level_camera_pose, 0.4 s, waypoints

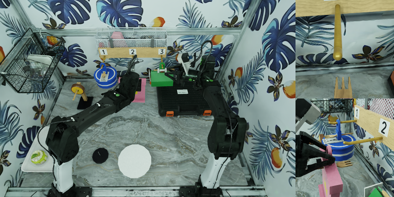R 101 555 613, -94 8 33, 33 -2 94, 35. L -83 615 636, 1 31 95, 100 4 -3, 31. Camera 898, 0 78 63, 100 0 0
R525639403406508533533498594035 L479654409501531595600504497031

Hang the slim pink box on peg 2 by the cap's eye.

R525639403406508534533498594036 L480650411500527596600501499024
